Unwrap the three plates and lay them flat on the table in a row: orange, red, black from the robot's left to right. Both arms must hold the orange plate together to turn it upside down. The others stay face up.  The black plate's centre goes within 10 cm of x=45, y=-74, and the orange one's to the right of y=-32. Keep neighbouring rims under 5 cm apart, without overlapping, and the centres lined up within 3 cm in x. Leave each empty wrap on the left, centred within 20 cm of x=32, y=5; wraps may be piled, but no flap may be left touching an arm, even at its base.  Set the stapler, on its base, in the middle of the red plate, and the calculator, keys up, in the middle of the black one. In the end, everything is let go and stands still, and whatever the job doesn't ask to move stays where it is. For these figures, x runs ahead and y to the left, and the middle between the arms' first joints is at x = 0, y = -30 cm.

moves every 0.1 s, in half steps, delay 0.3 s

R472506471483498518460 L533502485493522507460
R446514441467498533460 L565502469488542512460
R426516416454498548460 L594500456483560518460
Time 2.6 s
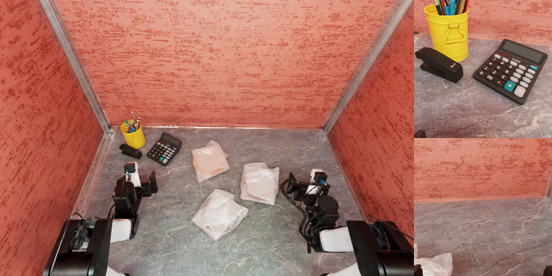C549 R595682364505510599600503494094 L437690370500530595600491503094

R425536408443500554460 L609502448481572521460
R434576403425504555460 L618514441476576523460
R436592401417504556473 L618520441474578524474
R434578399419506554490 L618512443476580525491
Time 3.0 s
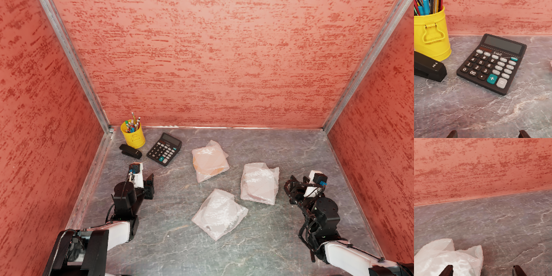C549 R584676356497516599598518500037 L444689366513534593599496487036

R435564397423506555500 L614504444478580523500
R435554395425508553500 L612504440478580523500
R435544395429508554500 L609506436478580523500
R431534394431506556500 L608508431478578523500
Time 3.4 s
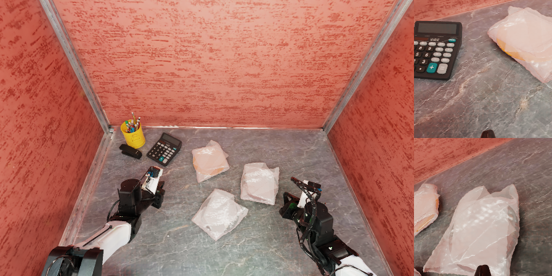C549 R570683342484544588590544495000 L461691359541548578588502452000

R427526396433506557500 L606512429476578523500
R424524401437506557500 L602516427474578522500
R419522407441504556500 L598514426472576522500
R428540430452506547500 L564510441480554515500
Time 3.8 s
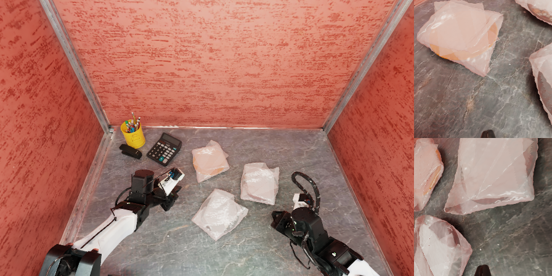C549 R559690326469565570576561477000 L479690352560559554563506423000

R433562451462506539500 L531508456485534508500
R442594479476506525500 L507506467490518502500
R443606503487506518500 L501500482494510499500
R453560517500506516500 L503496492496506497500
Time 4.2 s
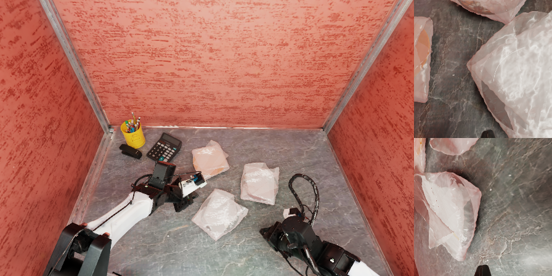C549 R547695313452571551560569460000 L493691344567570526534503406000

R458502526511504520500 L505494495496506497500
R500500500500500500500 L500500500500500500500
R500500500500500500500 L500500500500500500500
R507506495
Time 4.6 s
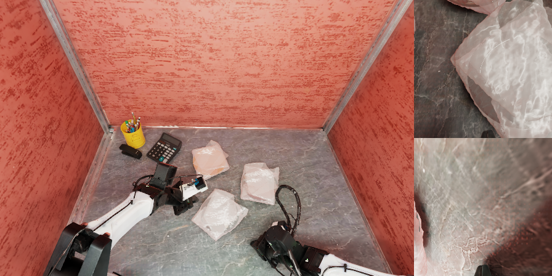C549 R542714309453577542559563449000 L493693341566572521530501405000

R503502496
hold
hold
R502504498
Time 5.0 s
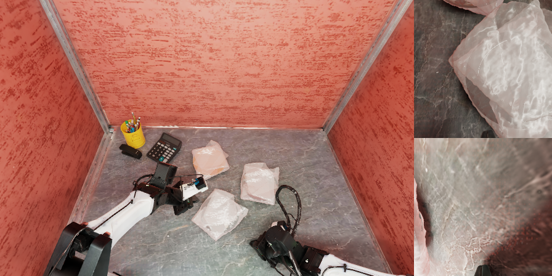C549 R542714310452577542558564450000 L494692341567572520529500404000

R502506498
R502508498
R502510498
R502510500
R502510500
R502514498
R505516497
R500500500500500500500
R500500500
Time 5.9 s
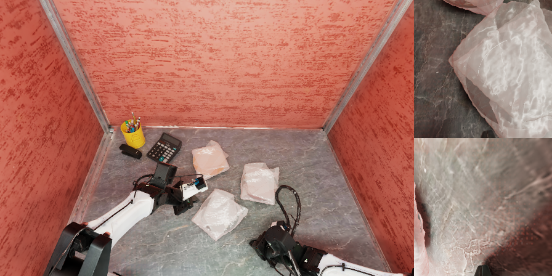C549 R541714310452576542558564450000 L494692341567572520529500404000

hold
hold
hold
hold
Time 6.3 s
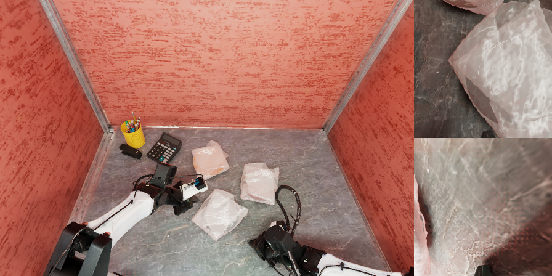C549 R541714310451576543557565450000 L494693341567572520529500404000

R500476500 L525514508
R500450500 L548530515500502498500
R500450500 L546532517
R498440502 L540544516
R500446498498500498500 L529544521
R489442506500500500500 L519554519
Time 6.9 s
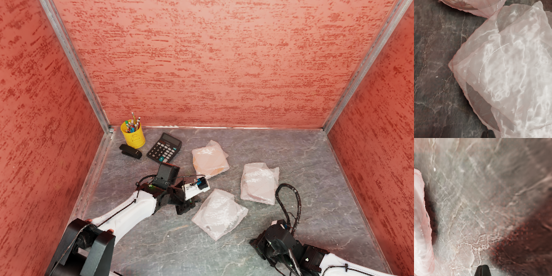C549 R541710310451576543557565450000 L497695342567571520528500404000

R475438516 L508566513
R460450526503502505500 L505546507
R446460534505502505500 L505522509
R439464541507504507500 L490518513
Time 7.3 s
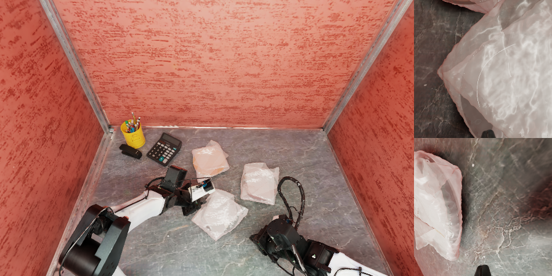C549 R540701311450575543557566450000 L500703344567571519528499404000

R432458550511504510500 L475520518
R447458543512504512500 L464524523495498503500
R465464531512504512500 L455528530495498505500
R481474519511504510500 L453534529495500507500
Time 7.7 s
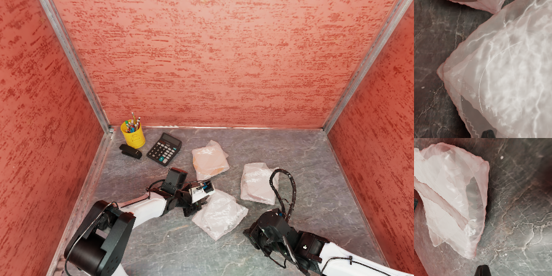C549 R533697315451577542558564450000 L501705345569569521528501404000

R488478514509504507500 L456540522493502507500
R488480514509502507500 L475532506493504505500
R488480514509502507500 L492518497493506503500
R488482512507502505500 L505504493496508499500
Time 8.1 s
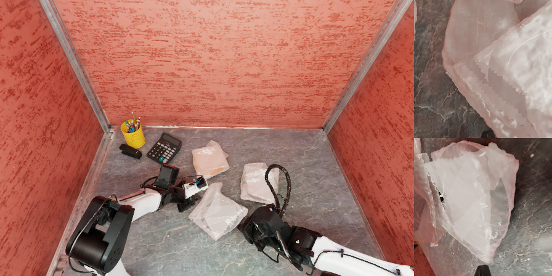C549 R529695318450575543556566450000 L494707351568569524531502405000

R493486509505502505500 L507502493496508499500
R495492505 L493512503496506499500
R497496504 L480522513494506499500
L480520513494504499500
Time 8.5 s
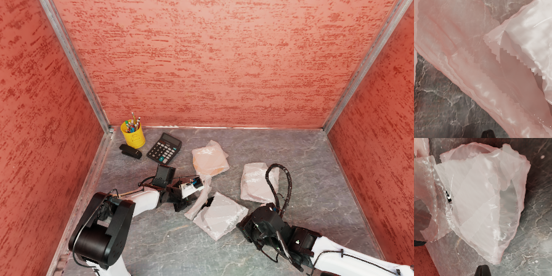C549 R528693319449572546554569452000 L491709352567571523531502405000

L487516506
L481482489504498501500
L467456479512492502500
L458448473514488502500
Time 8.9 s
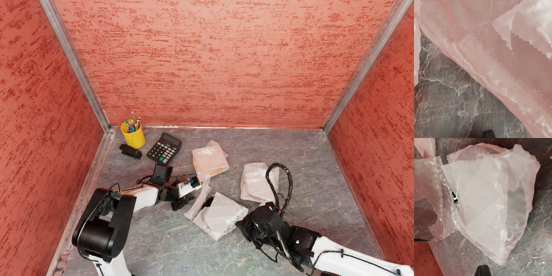C549 R527692320448571547553570452000 L488712353566572521531500405000

L450438470517484507500
L448442468517480509500
L454460467513480510500
L460462458514474512500
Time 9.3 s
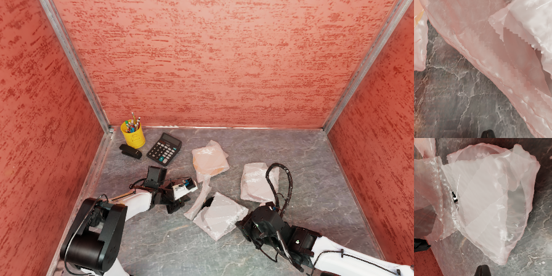C549 R527692320448571547553570452000 L484707350566570527534504406000

L465462450516468513500
L470472455513470510500
L477464454517466511500
L477466452518460513500
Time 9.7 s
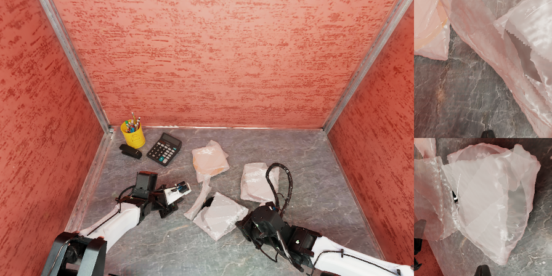C549 R527692320448571547553570452000 L477698344560569540542516411000

L480480459513466510500
L493476469515462510540
L506480477514456512540
L530484474516456513540
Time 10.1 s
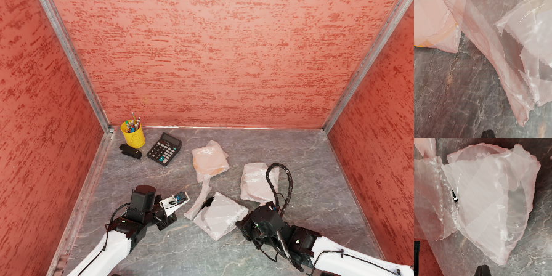C549 R527692320448571547553570452000 L476691335552565555550529418000

L528480486519452511540
L513478506521448507540
L495474521518454503521
L498462528521458497500
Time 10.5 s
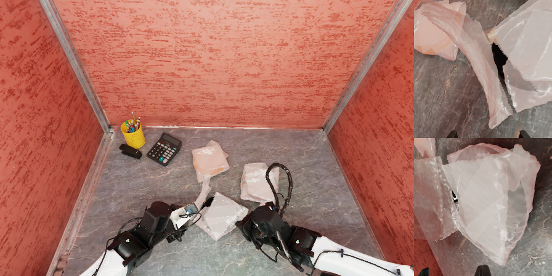C549 R527692320448571547553570452000 L484687327544563564554538425056

L506452525521466495500
L518450517521472493500
L518456515519476493500
L510460516517476494500
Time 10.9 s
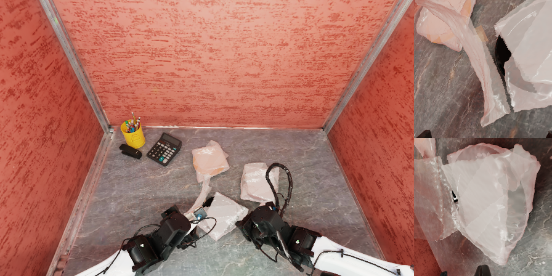C549 R527692320448571547553570452000 L486689326529563572561545435086

L510462514517478494500
L512462512515480494500
L513464510515482494500
L508468511513482494500
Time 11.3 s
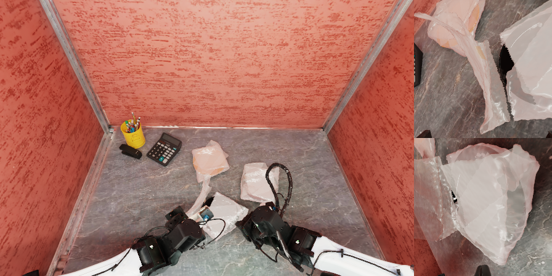C549 R527692320448571547553570452000 L489687326524560577564549441086

L502472510511486496500
L498474512511488496500
L498474510509490495500
L498476510509490495500
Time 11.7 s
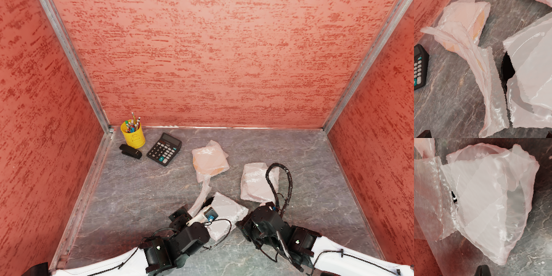C549 R527692320448571547553570452000 L491685325521557579566551445086

L501476508507492495500
L501480508507492495500
L499488506505496497500
L500496502
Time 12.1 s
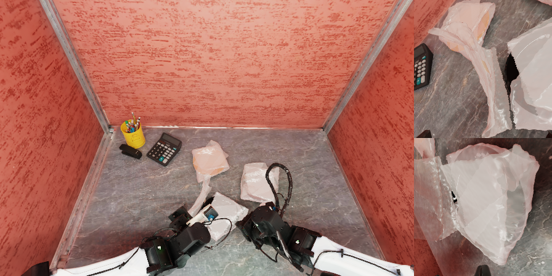C549 R527692320448571547553570452000 L491684326520555581568552448086

hold
hold
hold
hold
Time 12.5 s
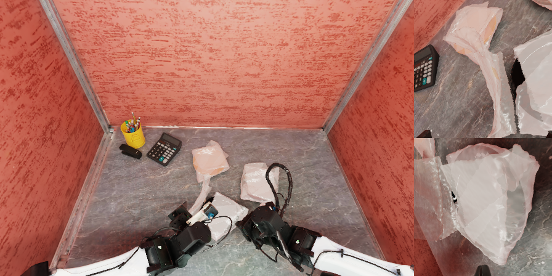C549 R527692320448571547553570452000 L491682327518553583570552451086

L509516522500500500500
L516530543500498500500
L520540556
L518536555
L521524548501506496500
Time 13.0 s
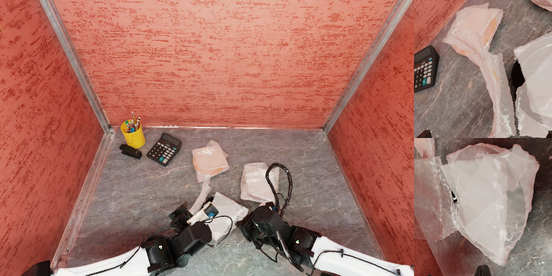C549 R527692320448571547553570452000 L492683328518553583571552452086

L518512529501508494500
L517512523501508496500
L515510520501508496500
L511516522500506500500
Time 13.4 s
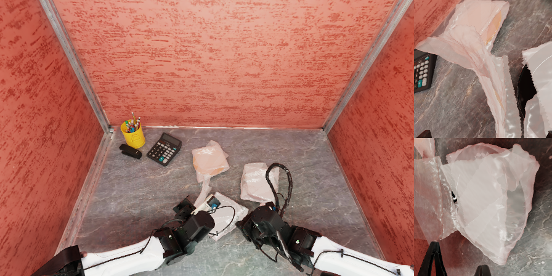C549 R527692320448571547553570452000 L493689336514554583571553454086

L509518520500506500500
L509514518500506500500
L509512518500506500500
L507512517498506500500
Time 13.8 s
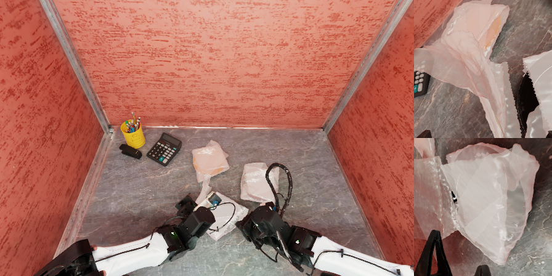C549 R527692320448571547553570452000 L494690340515553584572552454086

L508510515498506500500
L506504511498506498500
L509500507500506498500
L507498505500506498460
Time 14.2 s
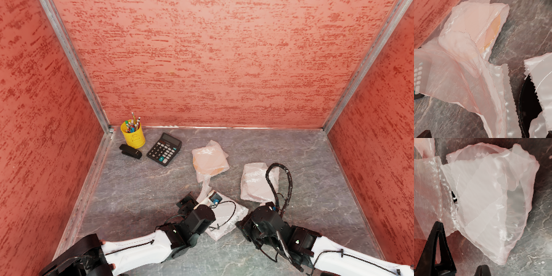C549 R527692320448571547553570452000 L495692342515553584571553454086

L505500505500506500460
L505502505498506500460
L504502503498504500460
L504502503498504500462
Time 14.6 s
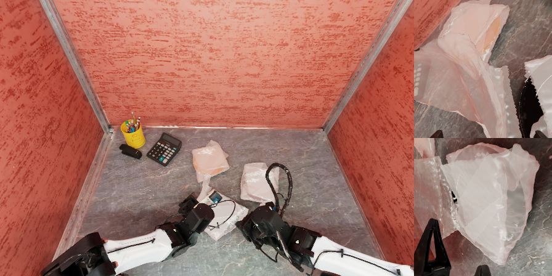C549 R527692320448571547553570452000 L495693343516553584572552454057

L504502501500504500476
L504502501500502500476
L502502498500502500476
hold
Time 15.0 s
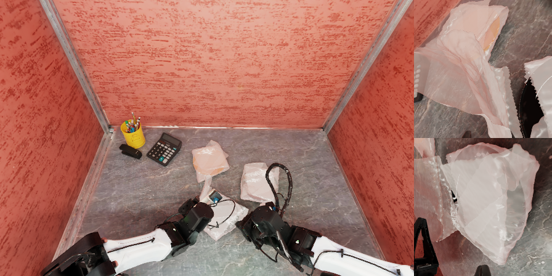C549 R527692320448571547553570452000 L495693343517553583571552453025

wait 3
L489502504490498486490
L478500509482498475490
L468502511473496462490
L463506506470494457490
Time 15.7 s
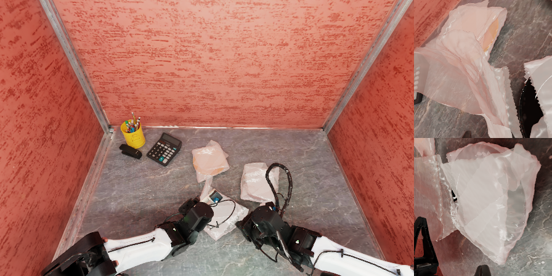C549 R527692320448571547553570452000 L496693344518553583571552452025

L464506497469494453490
L465508491467494452490
L464510486467494452490
L464510484467494452490
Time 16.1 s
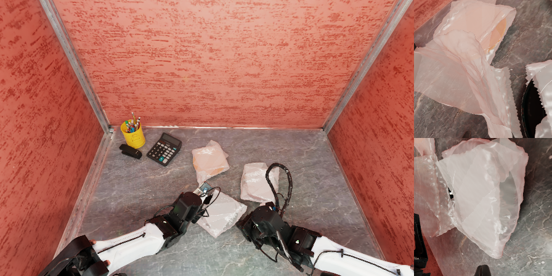C549 R527692320448571547553570452000 L491692347525557578580534450025

L462514482469492453490
L462514482469492451490
L462516482469492451490
L466516483471494451490
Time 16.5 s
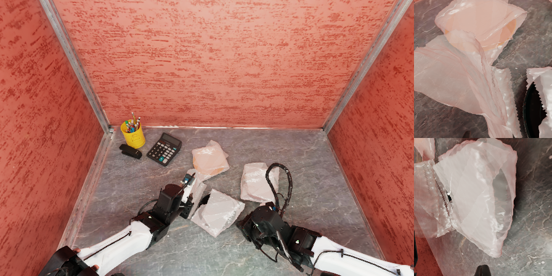C549 R527692320448571547553570452000 L483692349534560572588508452025

L483510481479498462490
R497500504500490500500 L489508482483500463490
R495500507500484500500 L492504487485502465490
R493500509500478498500 L487504490487500466490
